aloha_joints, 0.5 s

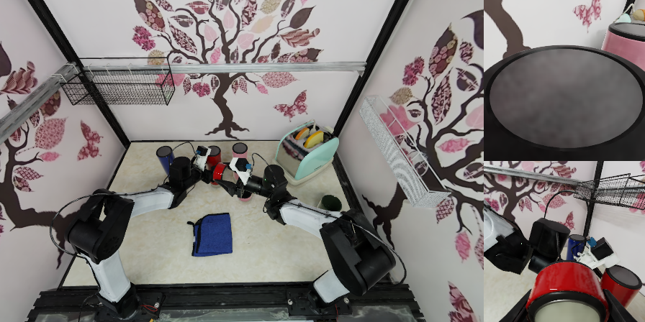R joints 28 92 46 50 -40 -4, 342 2 255, 38 93 4, 92 -38 11, 64. L joints -24 110 59 35 13 1, 478 51 147, 77 -58 -27, -60 -80 2, 65. Camera -58 -56 798, 64 -1 -77, -2 -100 0
[-0.417, 1.922, 1.032, 0.612, 0.224, 0.024, 0.72, 0.497, 1.604, 0.797, 0.867, -0.693, -0.065, 0.70]

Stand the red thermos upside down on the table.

[-0.415, 1.932, 1.013, 0.652, 0.222, 0.040, 1.00, 0.524, 1.601, 0.730, 1.178, -0.620, 0.200, 0.25]
